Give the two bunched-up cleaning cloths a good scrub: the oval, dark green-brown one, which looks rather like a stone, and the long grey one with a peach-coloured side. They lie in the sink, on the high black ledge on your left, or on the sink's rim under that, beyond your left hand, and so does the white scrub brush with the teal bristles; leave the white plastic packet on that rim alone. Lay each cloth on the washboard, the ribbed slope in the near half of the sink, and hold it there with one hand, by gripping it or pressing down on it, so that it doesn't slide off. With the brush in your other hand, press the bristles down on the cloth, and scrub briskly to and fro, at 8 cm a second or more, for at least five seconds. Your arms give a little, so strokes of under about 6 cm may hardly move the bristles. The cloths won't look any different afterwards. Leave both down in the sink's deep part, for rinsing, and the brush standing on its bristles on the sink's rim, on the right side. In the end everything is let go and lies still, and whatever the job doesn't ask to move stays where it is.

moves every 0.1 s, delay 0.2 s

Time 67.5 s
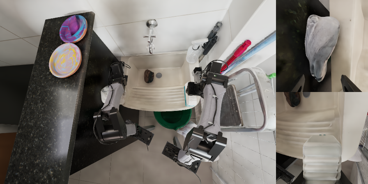C571 R528690297470595510595530496038 L412696328454579541585552494063

L493496493
L494496494
L497498496
L499500498
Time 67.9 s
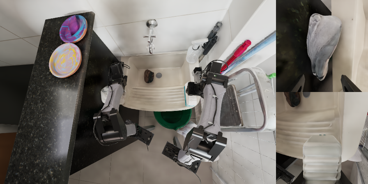C571 R528690297470595510595530496038 L411695327453578541585553496063

L500502499
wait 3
L500505500499499507494
L499510500498499513494
L497518500497497525500
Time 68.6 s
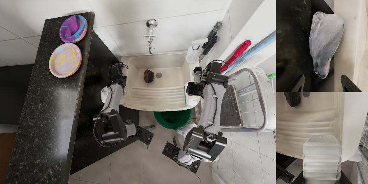C571 R528690297470595510595530496038 L410695326451578540584554497061

L497525503497497533500
L491527505497497532500
L483522506500496528500
L478509510504496519500
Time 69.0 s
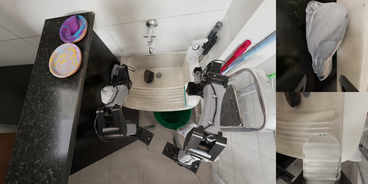C571 R528690297470595510595530496038 L410704324433566535568573492058

L479504512505498512500
L483503510504499506500
L485506507502499503500
L491508504
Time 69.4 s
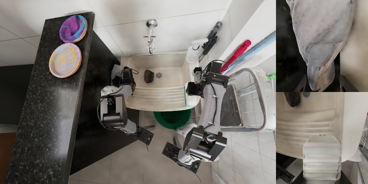C571 R528690297470595510595530496038 L404706326424554536556582496058

L494510503
L496509502
L497509501
L497509500
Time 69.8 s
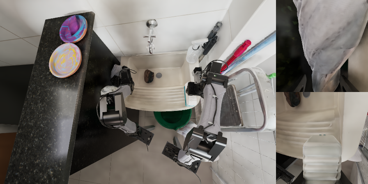C571 R528690297470595510595530496038 L402706327423553536555583497058

L497509500
L497509500
L497508500
L497507499
